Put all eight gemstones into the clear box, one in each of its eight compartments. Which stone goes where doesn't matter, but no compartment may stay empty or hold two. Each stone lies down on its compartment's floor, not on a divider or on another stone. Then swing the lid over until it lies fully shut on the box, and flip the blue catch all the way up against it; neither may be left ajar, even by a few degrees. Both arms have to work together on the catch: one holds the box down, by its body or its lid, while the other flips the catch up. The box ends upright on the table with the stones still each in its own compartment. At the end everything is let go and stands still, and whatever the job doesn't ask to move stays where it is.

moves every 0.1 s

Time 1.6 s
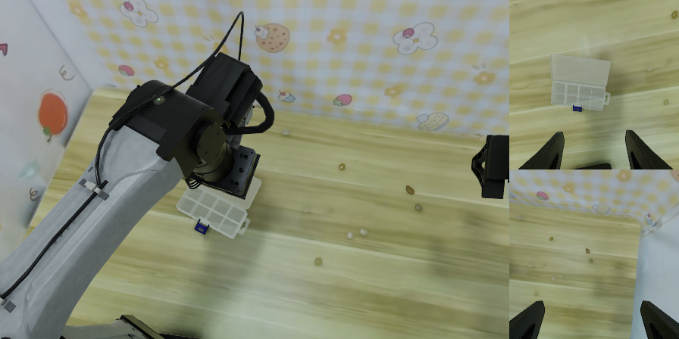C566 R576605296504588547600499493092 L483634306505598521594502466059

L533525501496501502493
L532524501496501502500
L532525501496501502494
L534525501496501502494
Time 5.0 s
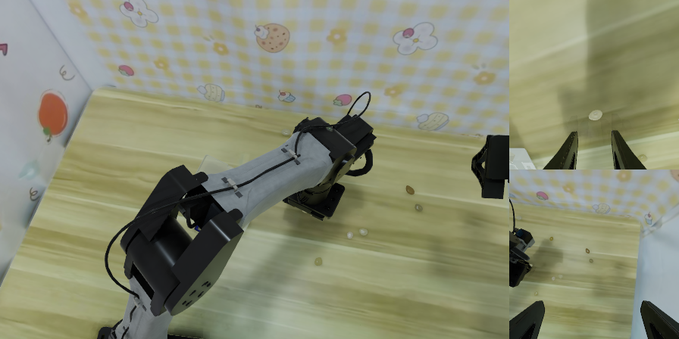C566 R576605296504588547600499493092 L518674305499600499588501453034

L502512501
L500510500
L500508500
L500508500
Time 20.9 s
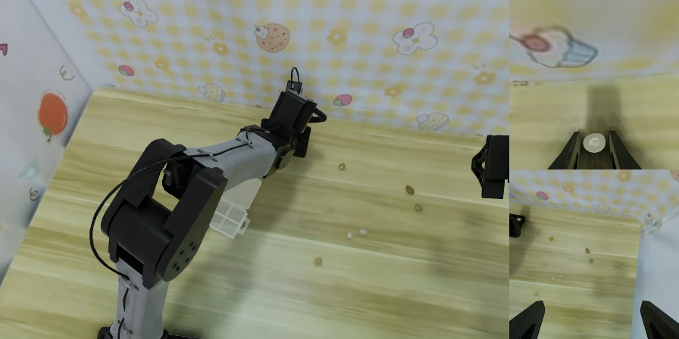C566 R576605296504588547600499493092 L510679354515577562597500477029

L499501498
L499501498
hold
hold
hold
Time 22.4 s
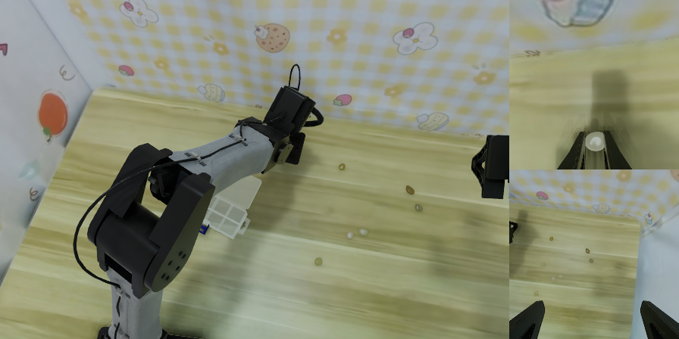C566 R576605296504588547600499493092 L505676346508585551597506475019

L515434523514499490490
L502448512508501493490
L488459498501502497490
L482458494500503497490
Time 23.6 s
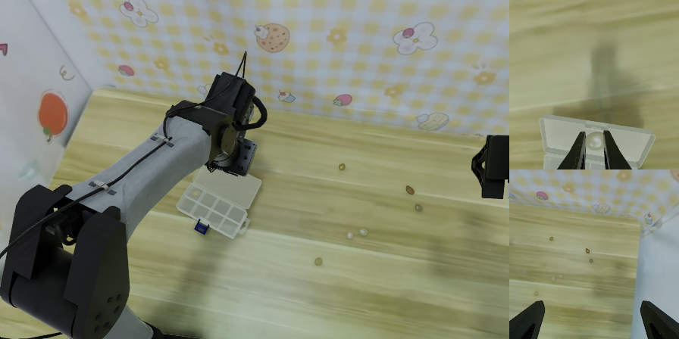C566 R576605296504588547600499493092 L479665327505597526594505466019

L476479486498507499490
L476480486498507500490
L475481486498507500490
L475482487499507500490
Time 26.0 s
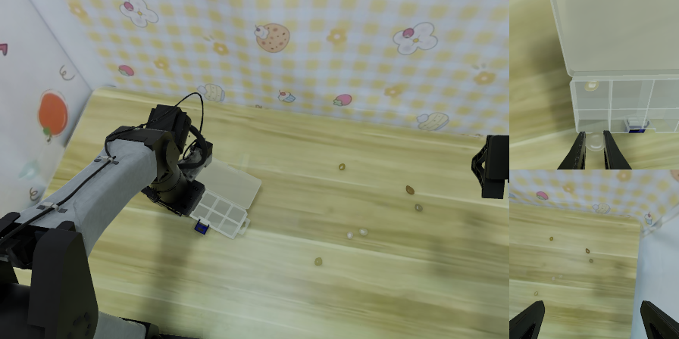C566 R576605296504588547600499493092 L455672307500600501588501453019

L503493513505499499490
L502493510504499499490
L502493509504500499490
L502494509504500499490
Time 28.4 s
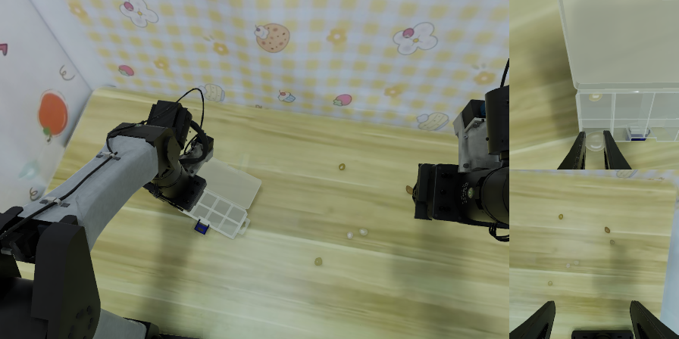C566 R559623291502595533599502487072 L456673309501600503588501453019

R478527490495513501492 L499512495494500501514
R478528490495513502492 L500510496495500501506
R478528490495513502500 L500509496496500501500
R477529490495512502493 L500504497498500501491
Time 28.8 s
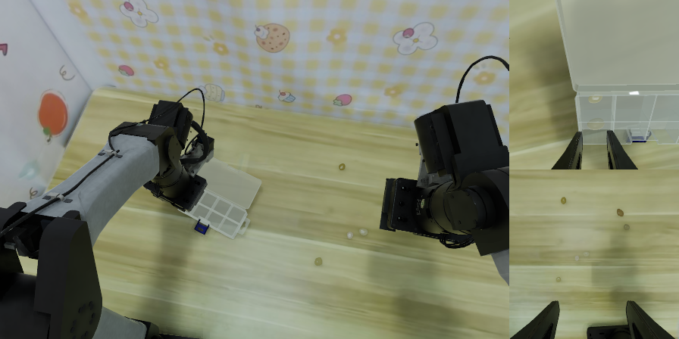C566 R550632288503597525598503480063 L456673310500600502588500453024

R476531491495512501493 L499499498500500500494
R478531491495511501500 L499495499502500500500
R478533492494511500494 L500491500504500500500
R477534491494510500494 L500488501505500500500
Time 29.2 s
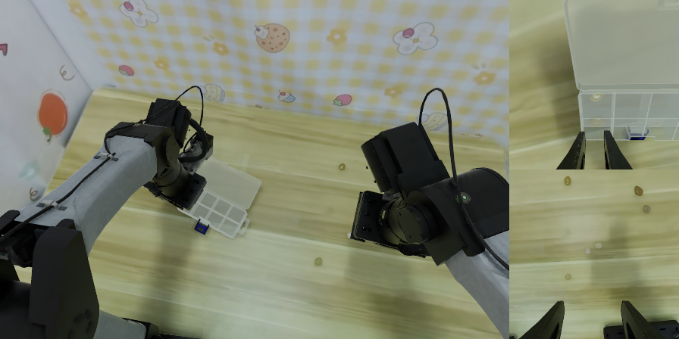C566 R541642286502598520596504473054 L456671310501600506589502453020

R478533491494510500500 L499489501504500500500
R479534490494510500493 L493486499505500499500
R478535491494510501493 L488481497507500497500
R479534490493510501500 L485478496508500497500
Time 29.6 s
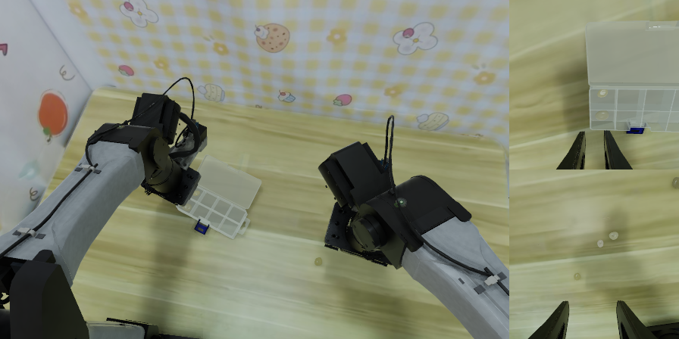C566 R533652284502599514595503467046 L454663313503599517589504455020

R479536489492510501491 L478480490506501496500
R477537488491511502491 L473485484504503495500
R478537488490511502500 L471489481502504495500
R483536488491510502495 L472490480502506494540
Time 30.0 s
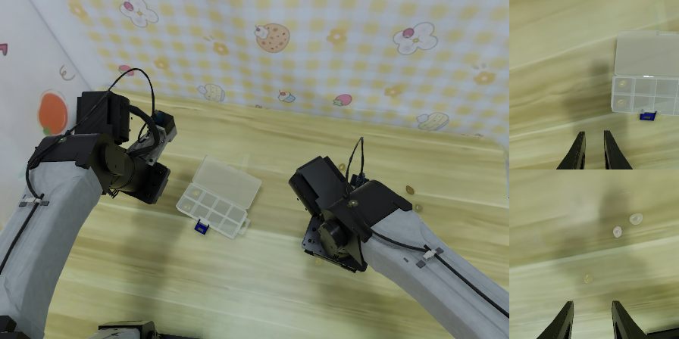C566 R526663282501600506592501460037 L444653312508595529591505458030

R486535489492509502495 L473490480502507493540
R491530490493507502500 L478493482502507494524
R495520491495505501500 L482491485503507494523
R498510492496503500500 L486491488503507494520
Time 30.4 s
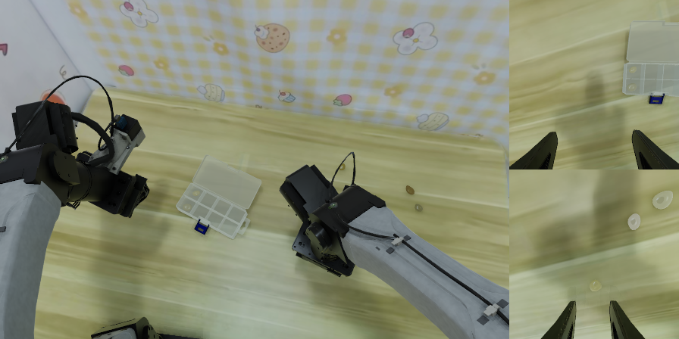C566 R523671281500600501589501455033 L435648308513593534591503458077

R499506494 L486490490504507494508
R499505495 L489489494504507495500
R500504495 L496493496503506496500
R500504496 L498494497502505496511
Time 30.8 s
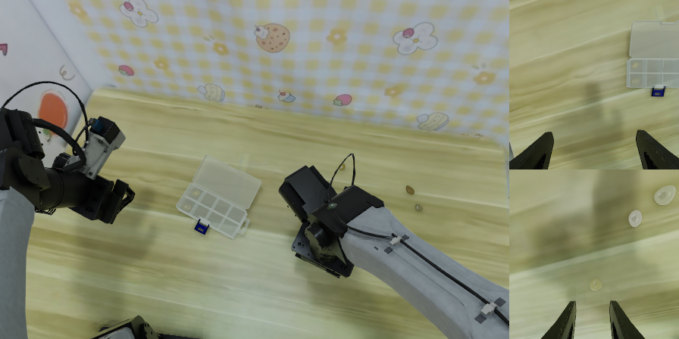C566 R522671280499600500589501454033 L430644306517591538590501456083

R500504496 L497495496502504496511
R501504496 L495495497502503497506
R500502498 L496496497501503497500
L497496496501503497500
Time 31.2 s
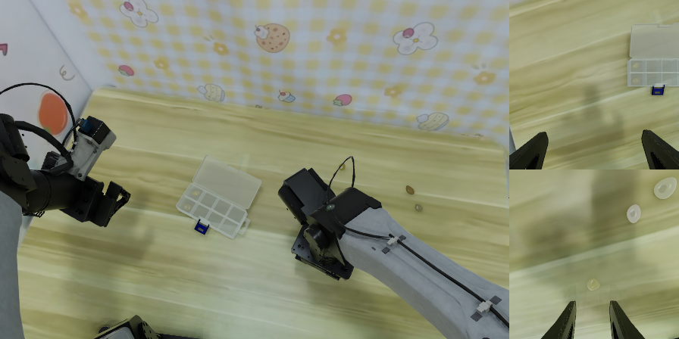C566 R523672279500600499588499453033 L428642305519589540589501455091

L497497496501503497500
L497497496501503497500
L499498497500503497500
L500500498500503497500
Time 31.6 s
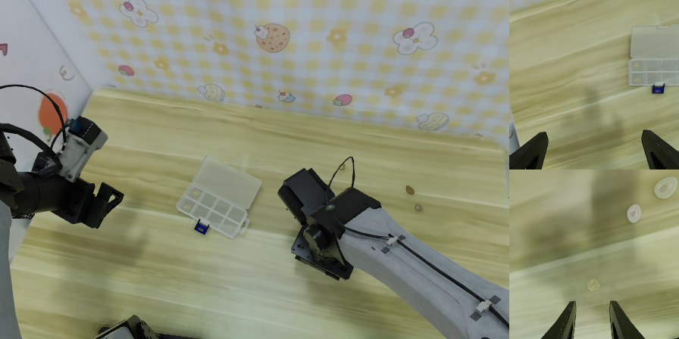C566 R523672279500600499588499453033 L426640305520588542589501454091

L502502498499502497500
L502504498498502497500
L503504498498502498500
L502504498498501498500
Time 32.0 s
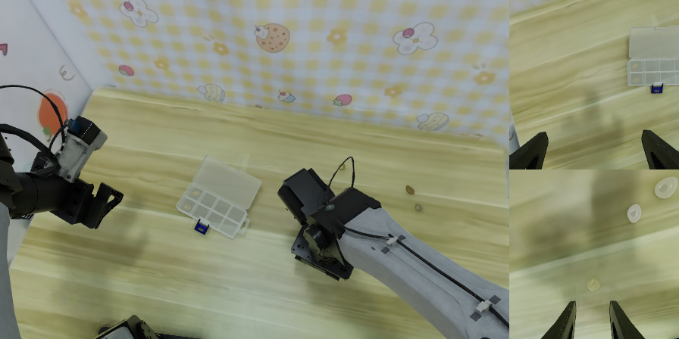C566 R523672279500600499588499453033 L426640305521588542588501453091

L501504499
L501504499
L501504499
L500502499
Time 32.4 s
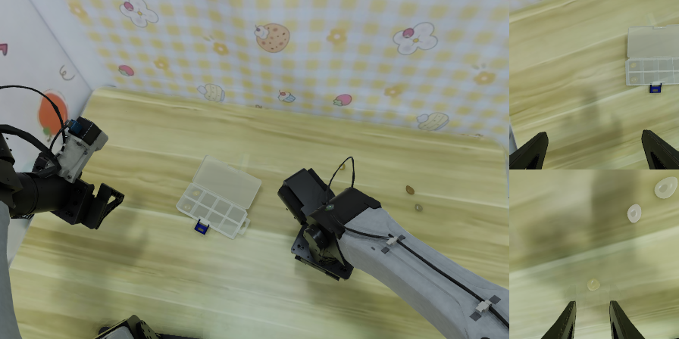C566 R523672279500600499588499453033 L427640305523588541588500453091

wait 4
R500506500
R501510500
R503514498
R504512496
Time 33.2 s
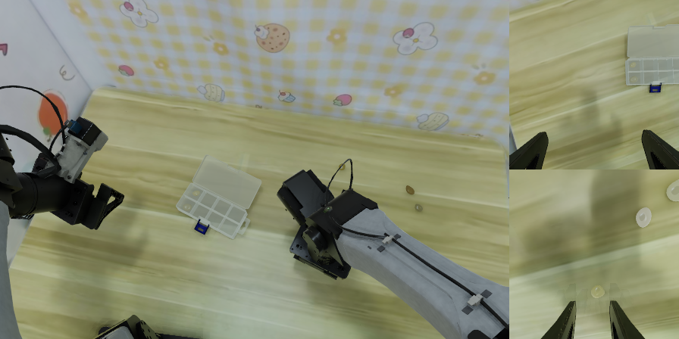C566 R522675280499600500588501453033 L426640305523588541588499453091

R503510496
R503509497
R503508497
R503508497
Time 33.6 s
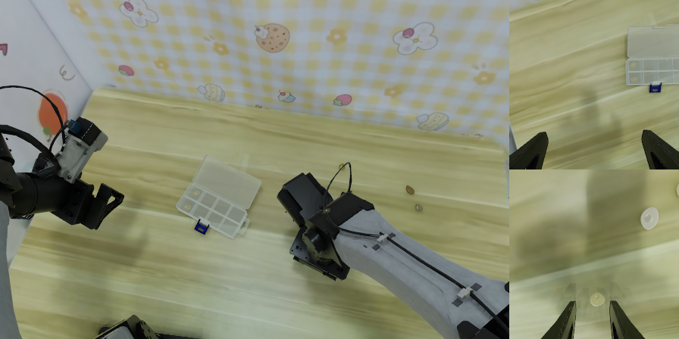C566 R522677280499600500588501453033 L426640305523588541588499453091

R503509497
R503508497
R504506496
R503503497
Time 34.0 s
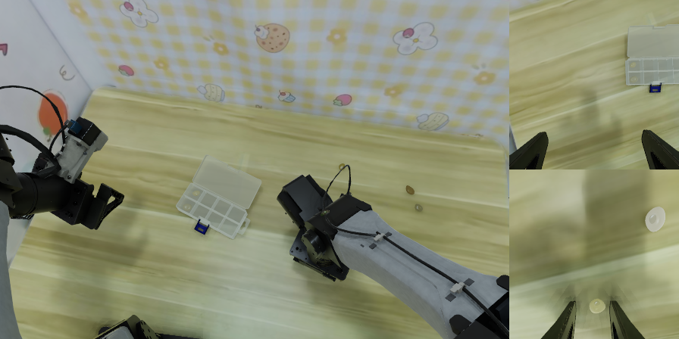C566 R522679280499600500588500453033 L426640305523588541588499453091

R503502497
R503502497
R503502497
R502502498
R502501498
R502501498
R502501498
R502501498
R502501498
R502501498
R502501498
R502501498
R502501498
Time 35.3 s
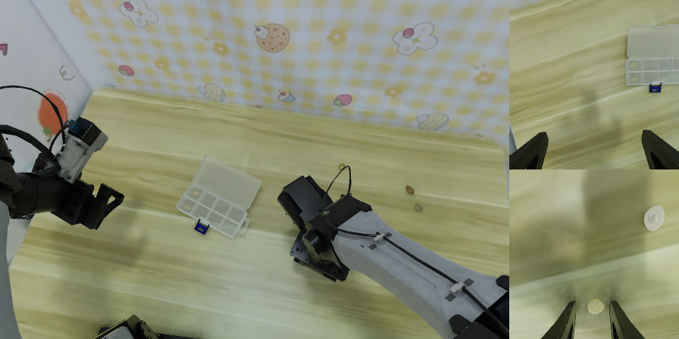C566 R522679280500600499588500453033 L426640304523588541588499453091

R502501498500500500474
R502501498500500500474
R502501498500500499489
R502498499500500499495
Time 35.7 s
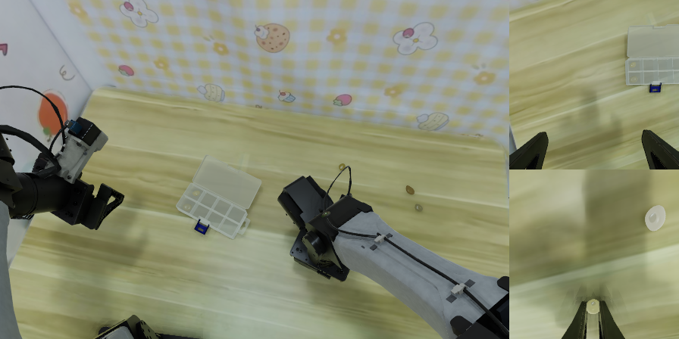C566 R522679280499600500588501453013 L427641304523588541588499453091

R502498498499500499495
R502498499499500499495
R502482499
R501465500
R486459512503500502490
R466457532509500506490
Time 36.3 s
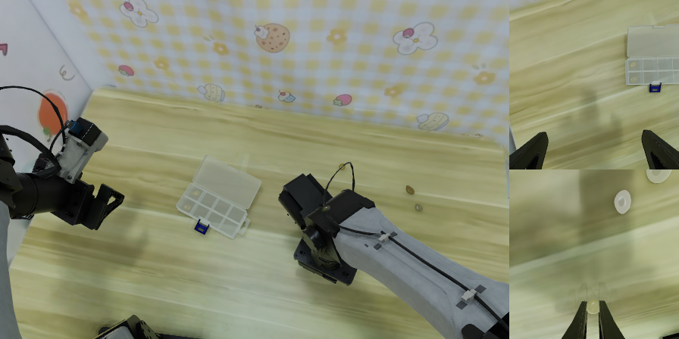C566 R523674277503600495589495454013 L427641304523588541588499453091

R461463533509500506490
R460476529506501504490
R460486527504502503490
R457489528503502503490
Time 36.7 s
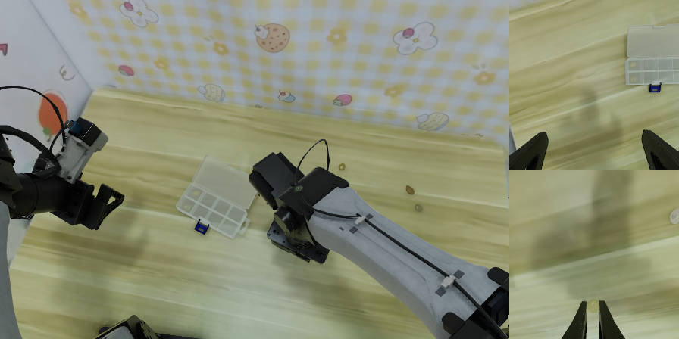C566 R511668286499600500589500455013 L427641304523588541588499453091

R469489521503502502490
R468488522503502503490
R464487523503502503490
R457488528504502504490
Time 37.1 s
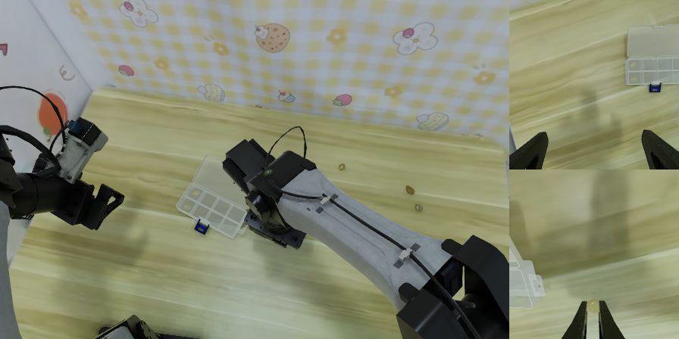C566 R501668292498600501589502455013 L427641304523588541588499453091

R467489520503502503490
R468489520503502503490
R464488523503502503490
R456488527504502504490
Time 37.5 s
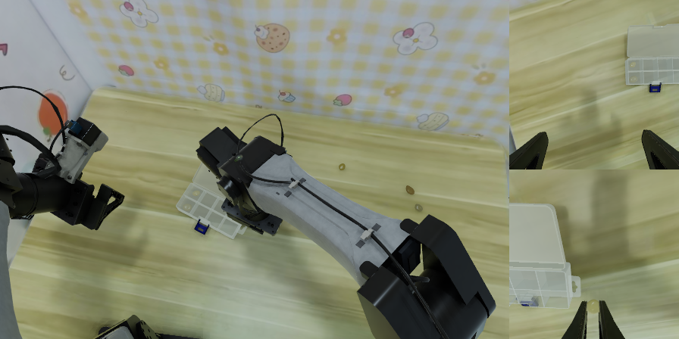C566 R491667298497600502589504455013 L427641304523588541588499453091

R468490519503502503490
R468490519503502503490
R465489522503502503490
R458489526504501504490
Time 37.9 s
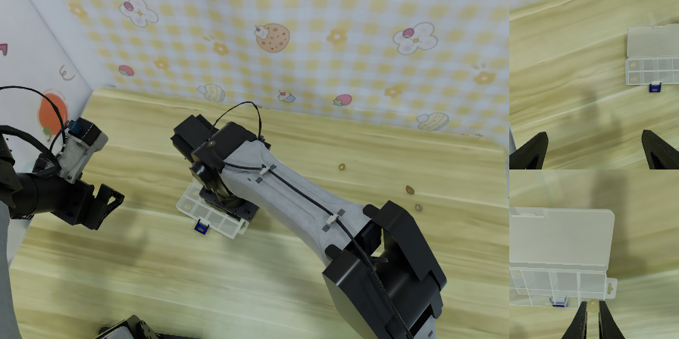C566 R481666304495600503589506454013 L427641304523588541588499453091

R461491522503501503490
R467492519503501503490
R472493517503501503490
R476493514503501503490
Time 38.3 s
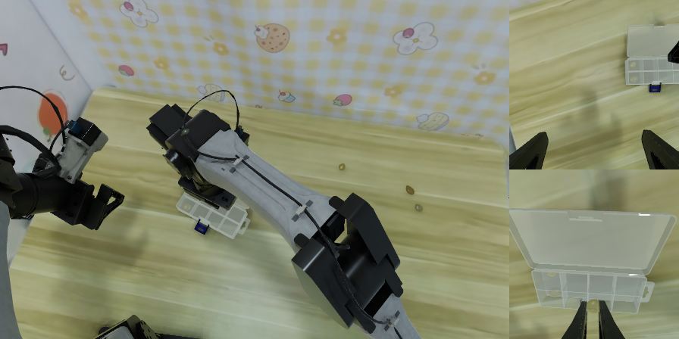C566 R472666309494600504589507455013 L427641304523588541588499453091

R482492510502501502490
R486496507502501502490
R488499506502501502490
R489501505
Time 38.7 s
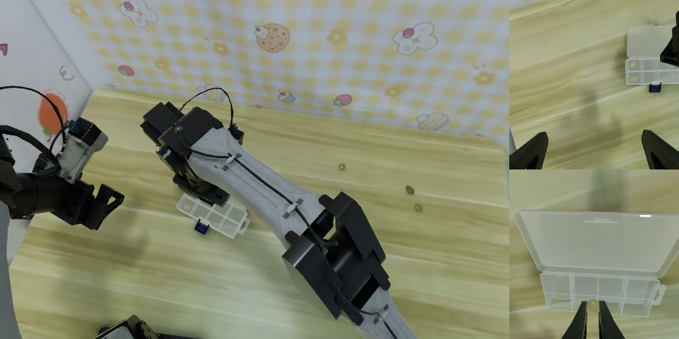C566 R470668310495600504589507455013 L427641304523588541588499453091

R488501506502501502490
R487500506503501502490
R487499507503501503490
R487498508503501503490
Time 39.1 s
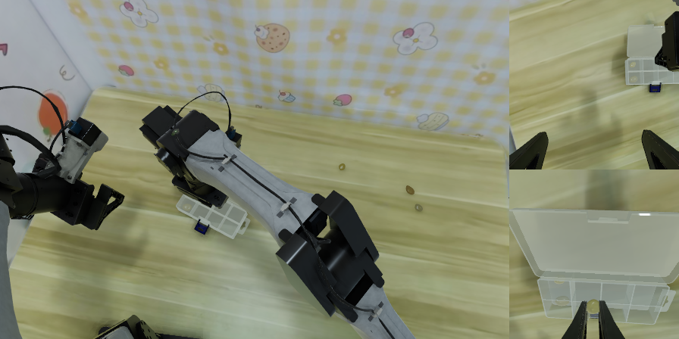C566 R469670311495600503589506454013 L427641304523588541588499453091

R489496507503501503490
R490494506503501503490
R491493506503501503490
R491493505503501502490
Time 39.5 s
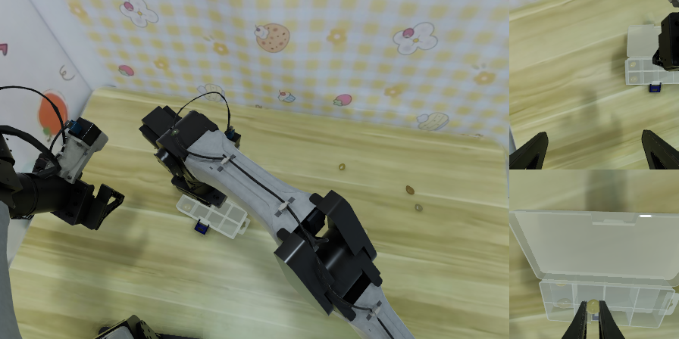C566 R468671311495600504589507454013 L427641304523588541588499453091

R491493505503501502490
R493494503
R497497502
hold
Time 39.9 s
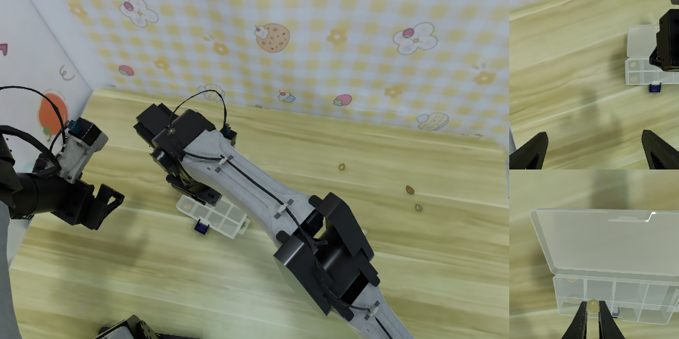C566 R466669312492600506588510454013 L427641304523588541588499453091

hold
R502500500
R502500500
R502500500
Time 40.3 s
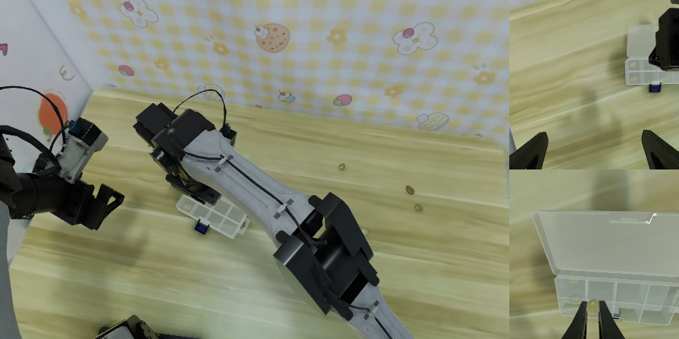C566 R466669312492600507588510454013 L427641304523588541588499453091

hold
R502504499
R502508498498500499490
R503512496497500498490
R503515496497500497490
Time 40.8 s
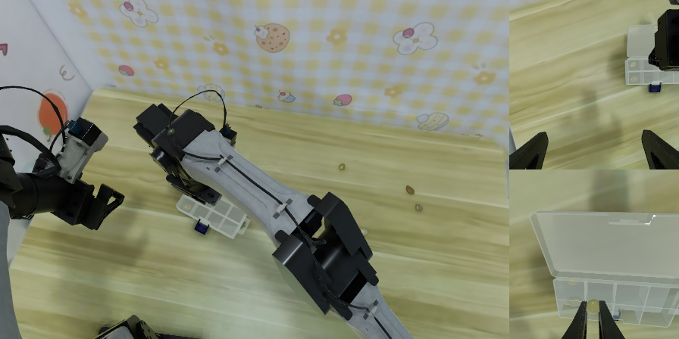C566 R466670312493600506588509454013 L427641304523588541588499453091

R504517495497500497490
R504516495497500497490
R503512495497500498514
R503511496498500498506
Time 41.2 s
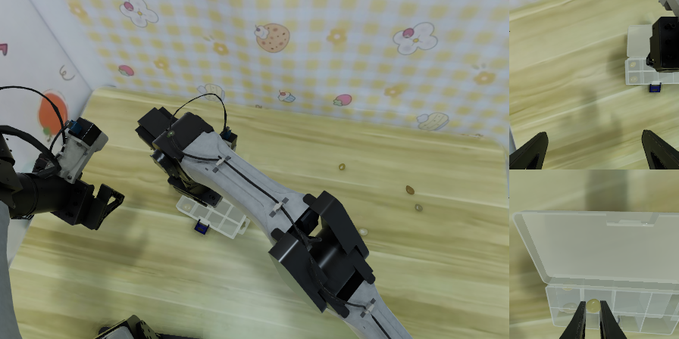C566 R467673312495600505588507454018 L427641304523588541588499453091

R503509496
R503508496
R503507496
R503507496
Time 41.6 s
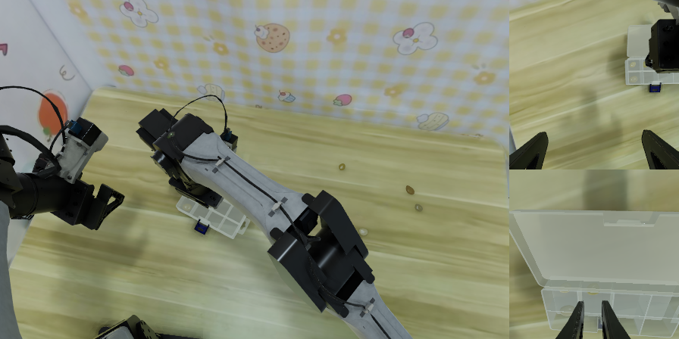C566 R467674312496600504588506453019 L427641304523588541588499453091

R502505497
R500496499500500501500
R498486501502500503500
R497477502504500505500
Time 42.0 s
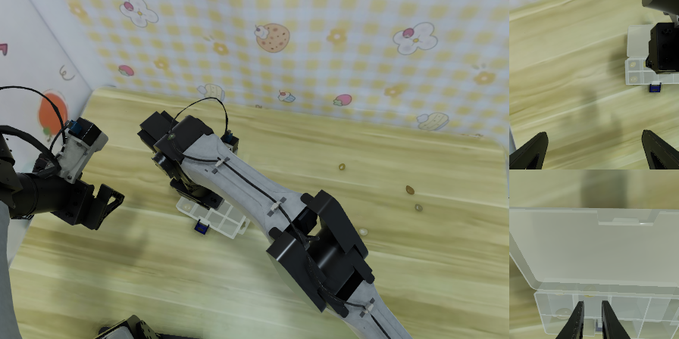C566 R467675311496600503588505453019 L427641304523588541588499453091

R497468503505500506500
R511462499505501506500
R525457496505503506500
R522461498505503506500
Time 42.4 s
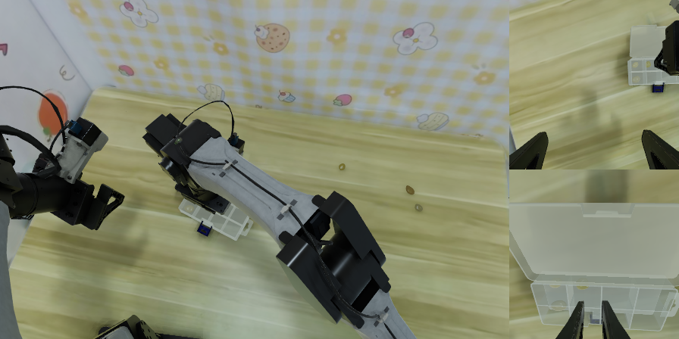C566 R471671308495600505588506453019 L427641304523588541588499453091

R527470499504504505500
R534480498502504503500
R539485494500504501500
R539482495501504502505
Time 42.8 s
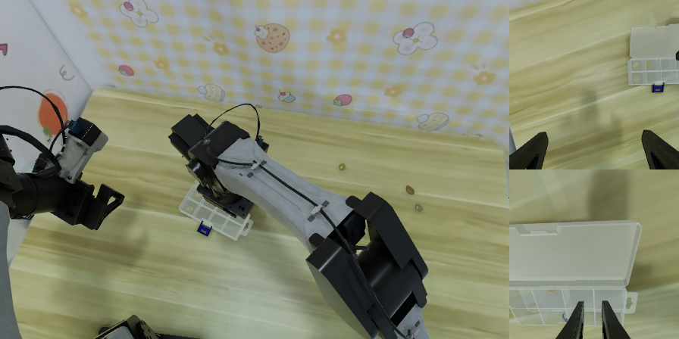C566 R482671306497600504586505448019 L427641304523588541588499453091

R539481495502504503505
R538481495502503503500
R538482495502503503500
R539484494502503503500
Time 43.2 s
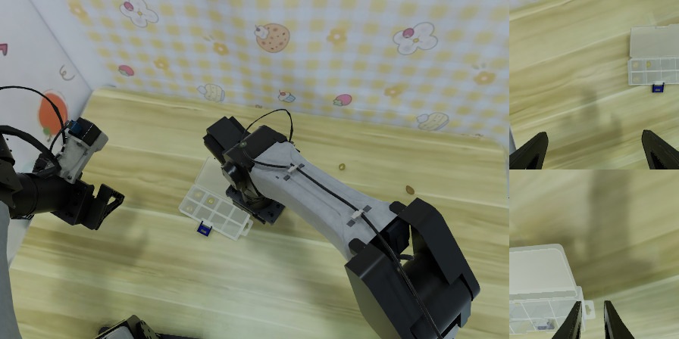C566 R496670303498600502582503443023 L427641304523588541588499453091

R537485494502503503500
R537485494502503503505
R538486493502502503505
R537487493502502503500
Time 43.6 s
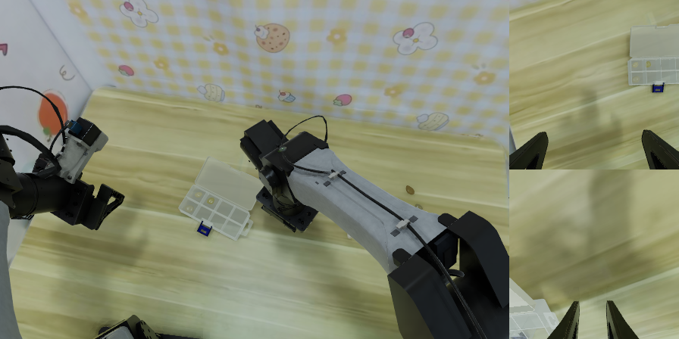C566 R510670299500600501579501439027 L427641304523588541588499453091

R537488493502502503500
R538489493502502502500
R537489493501502502500
R537490493502502502500
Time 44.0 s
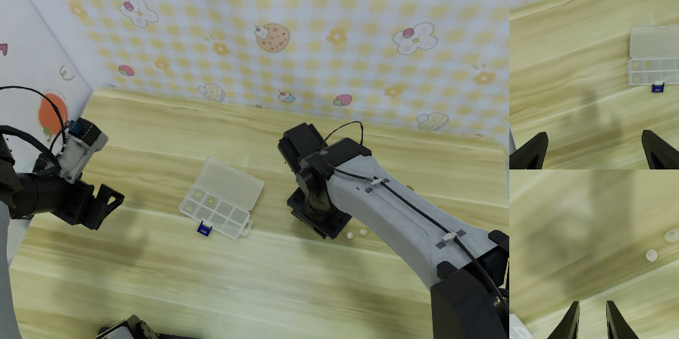C566 R523670296501600499576499435027 L427641304523588541588499453091

R538491493502501502500
R537491493502501502500
R531497495502500502505
R525502496503500502505
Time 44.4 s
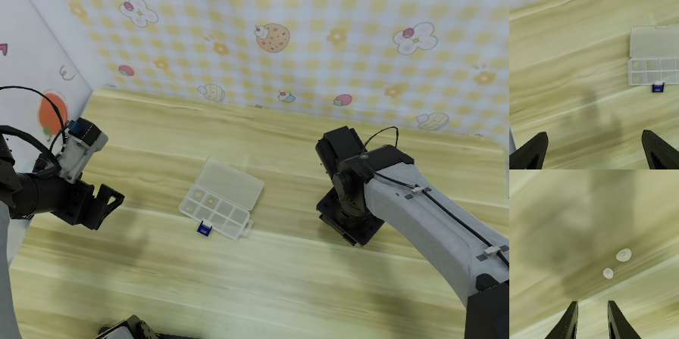C566 R535672293501600497572497431031 L427641304523588541588499453091

R520504496
R513499498
R507499501503498502500
R503500504504498502500
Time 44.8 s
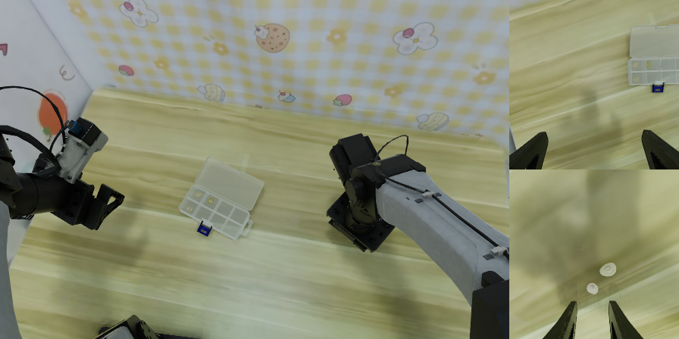C566 R539675292501600497572497431032 L427641304523588541588499453091

R503503503503499501500
R503503502
R504502501
R503504500
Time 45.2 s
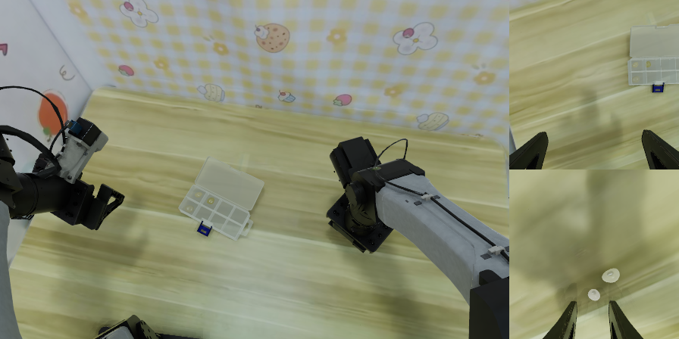C566 R539677292500600499573499431032 L427641304523588541588499453091

R502505500501499501500
R501506500
R501505500
R501503499
